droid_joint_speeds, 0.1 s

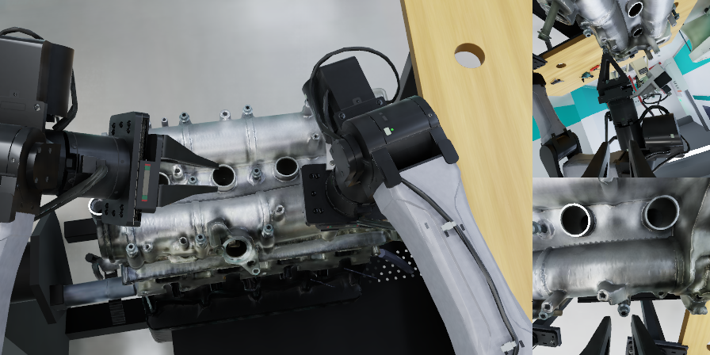R joints 22 101 109 -88 0 18, 319 -95 231, 15 8 -99, 9 -99 -6, 20. L joints -8 92 113 -83 56 -94, 299 51 371, 15 -85 -51, 91 -8 40, 19. Camera 0 2 987, 44 -2 -90, -1 -100 1

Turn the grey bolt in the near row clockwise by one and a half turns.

[-0.02, 0.05, -0.05, -0.01, -0.04, -0.80, 0.78, 0.00, 0.00, 0.00, 0.00, 0.00, 0.00, 0.78]
